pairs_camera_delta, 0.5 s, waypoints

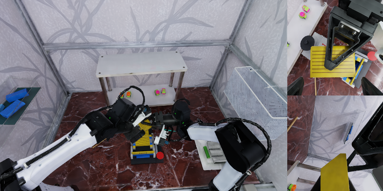R -1 129 712, -100 6 -2, -1 -46 -89, 25. L -30 133 674, 42 15 89, 55 74 -38, 89. Camera 828, 0 -70 -72

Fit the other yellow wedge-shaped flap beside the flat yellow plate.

R: rotation rx=-0.1 ry=+0.3 rz=+0.4 grip=-10 | L: position x=+14 y=+0 z=+23 rotation rx=-0.2 ry=+0.5 rz=-1.1 grip=+1
